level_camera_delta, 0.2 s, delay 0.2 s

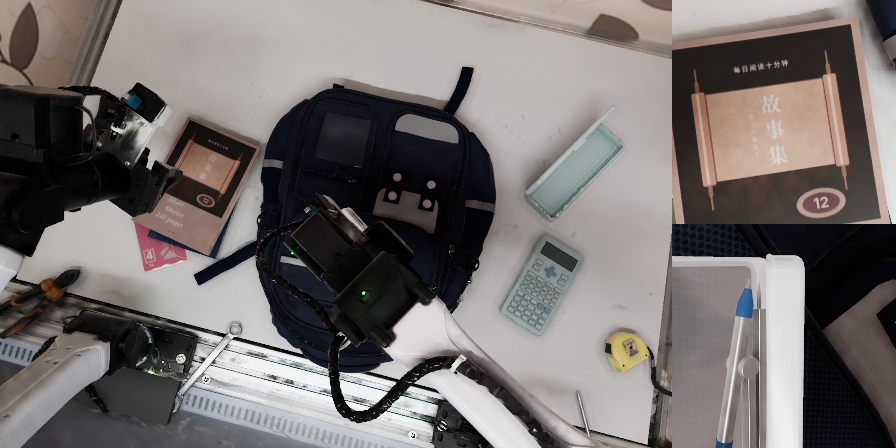R 56 632 75, 14 91 40, 70 -38 61, 7. L -248 581 181, 28 87 40, 83 -1 -56, 53. Camera 749, 0 99 17, 100 0 0

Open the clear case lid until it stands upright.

R503497501473496528498 L500500500500500500501
